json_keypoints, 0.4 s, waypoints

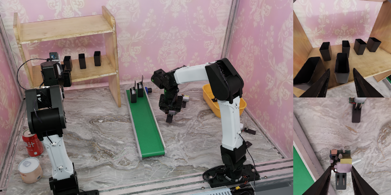R 359 -156 68, 30 -14 -94, -39 -92 1, 48. L 486 322 256, 98 -7 -19, -7 -100 0, 56. Camera -587 152 852, 80 -16 -58, -20 -98 0
{"right": {"points": [323.3, -139.3, 181.0, 372.3, -124.4, 67.4, 346.1, -186.7, 68.0]}, "left": {"points": [368.5, 330.5, 278.3, 483.3, 284.2, 255.7, 488.8, 359.7, 255.8]}}

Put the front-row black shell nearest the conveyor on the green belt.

{"right": {"points": [309.4, -131.0, 207.0, 341.2, -102.6, 90.7, 332.2, -163.0, 89.5]}, "left": {"points": [369.1, 330.7, 279.2, 484.4, 293.0, 256.4, 488.7, 350.9, 256.4]}}
